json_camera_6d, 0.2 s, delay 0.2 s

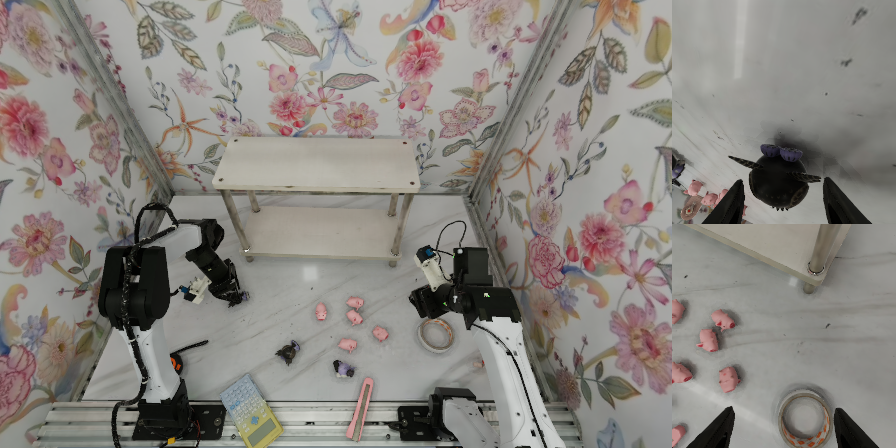R 215 167 775, -23 14 96, 91 -32 27, 69. L -288 201 933, 38 74 56, -29 -48 83, 57. Camera 876, 0 -64 -77
{"right": {"position": [0.215, 0.167, 0.775], "rotation": [-0.344, -0.938, 0.053, 0.910, -0.319, 0.265], "gripper": 0.069}, "left": {"position": [-0.288, 0.201, 0.933], "rotation": [-0.879, 0.476, -0.031, -0.287, -0.477, 0.831], "gripper": 0.057}}

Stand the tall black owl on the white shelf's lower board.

{"right": {"position": [0.215, 0.167, 0.774], "rotation": [-0.345, -0.937, 0.052, 0.909, -0.320, 0.265], "gripper": 0.070}, "left": {"position": [-0.286, 0.206, 0.932], "rotation": [-0.880, 0.474, -0.034, -0.285, -0.470, 0.835], "gripper": 0.042}}
